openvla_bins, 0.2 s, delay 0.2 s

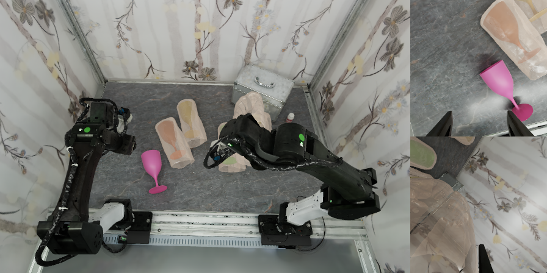R 102 -47 653, -11 -51 85, -58 -67 -47, 5. L -285 28 838, 11 14 98, 97 22 -14, 60. Camera 951, 1 -53 -85

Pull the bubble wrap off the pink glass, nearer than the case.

146 123 132 130 137 136 0 134 139 132 121 129 117 163
